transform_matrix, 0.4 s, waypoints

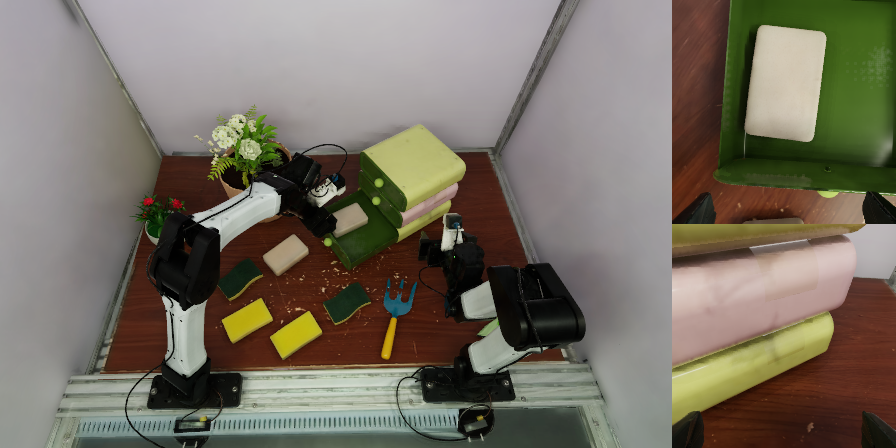R 356 -296 93, 94 0 -34, 1 -100 4, 89. L 405 19 114, 29 -38 -88, -82 -58 -2, 82. Camera -157 -12 920, 56 -1 -83, -2 -100 -1
right matrix: 0.336 0.011 0.942 0.356 0.040 -0.999 -0.003 -0.296 0.941 0.039 -0.336 0.093; gripper: 0.089
left matrix: 0.498 -0.816 0.294 0.405 -0.722 -0.578 -0.381 0.019 0.481 -0.022 -0.877 0.114; gripper: 0.082

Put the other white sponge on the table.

right matrix: 0.335 0.011 0.942 0.356 0.040 -0.999 -0.003 -0.296 0.941 0.039 -0.335 0.093
left matrix: 0.477 -0.809 0.344 0.436 -0.721 -0.584 -0.374 -0.030 0.504 -0.070 -0.861 0.097
